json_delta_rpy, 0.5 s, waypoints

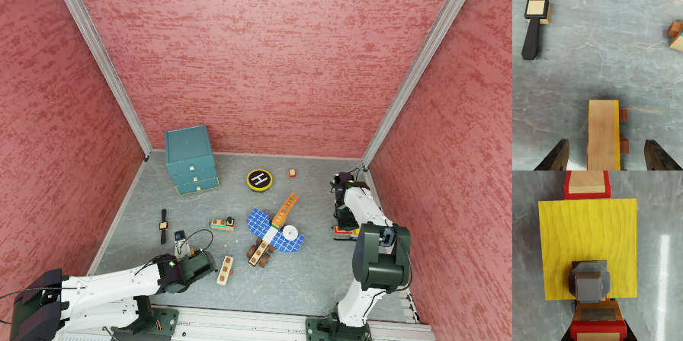R 335 -378 89, 0 -33 -94, -100 0 0, 31. L 187 201 71, 61 20 -77, 31 -95 0, 61. Camera -78 -48 896, 63 3 -77, 6 -100 1

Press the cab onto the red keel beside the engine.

{"right": {"position": {"x": 4.0, "y": -2.8, "z": -2.5}, "rotation": {"roll": 0.1, "pitch": -0.2, "yaw": 1.9}, "grip": 0.00}, "left": {"position": {"x": -0.7, "y": -0.1, "z": 0.0}, "rotation": {"roll": 0.3, "pitch": 0.5, "yaw": 0.0}, "grip": 0.66}}
